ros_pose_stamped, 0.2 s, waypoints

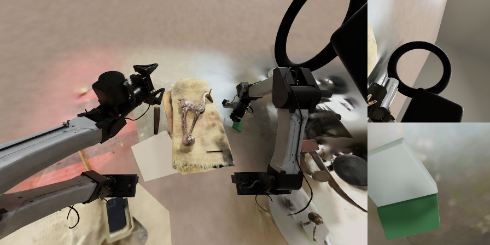R 389 -352 96, -4 -18 -98, 82 -57 7, 94. L 372 99 475, 80 -54 -26, 38 12 92, 95. Camera 53 12 857, 35 -1 -93, -2 -100 0
right_pose: {position: {x: 0.3895, y: -0.3523, z: 0.0958}, orientation: {x: 0.885, y: 0.456, z: -0.059, w: 0.071}}
right_gripper: {position: 0.0939}
left_pose: {position: {x: 0.3721, y: 0.0986, z: 0.4754}, orientation: {x: 0.633, y: 0.480, z: 0.194, w: 0.576}}
left_gripper: {position: 0.0945}

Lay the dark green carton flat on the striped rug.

right_pose: {position: {x: 0.3700, y: -0.3506, z: 0.0808}, orientation: {x: 0.882, y: 0.463, z: -0.082, w: 0.040}}
right_gripper: {position: 0.0946}
left_pose: {position: {x: 0.3722, y: 0.0986, z: 0.4756}, orientation: {x: 0.633, y: 0.480, z: 0.194, w: 0.576}}
left_gripper: {position: 0.0946}
